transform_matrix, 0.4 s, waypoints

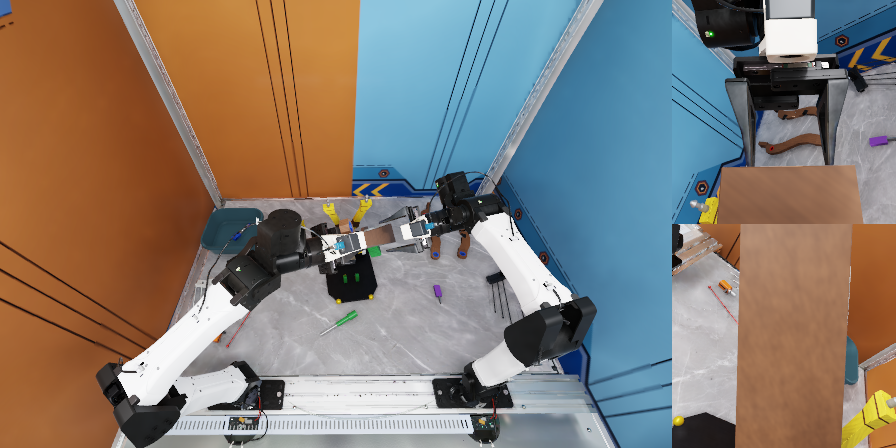R 289 -71 332, -3 94 -35, 79 24 57, 69. L 229 10 391, 41 -88 -25, -79 -21 -58, 33. Camera -129 51 876, 64 1 -76, 0 -100 -1
right matrix: -0.616 0.787 -0.031 0.289 0.255 0.237 0.937 -0.071 0.745 0.570 -0.347 0.332; gripper: 0.069
left matrix: -0.452 -0.792 0.411 0.229 -0.436 -0.206 -0.876 0.010 0.778 -0.575 -0.252 0.391; gripper: 0.033

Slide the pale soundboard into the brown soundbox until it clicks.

right matrix: -0.646 0.763 0.005 0.288 0.264 0.217 0.940 -0.052 0.716 0.609 -0.342 0.337
left matrix: -0.453 -0.792 0.410 0.228 -0.435 -0.205 -0.877 0.010 0.778 -0.575 -0.252 0.391; gripper: 0.000
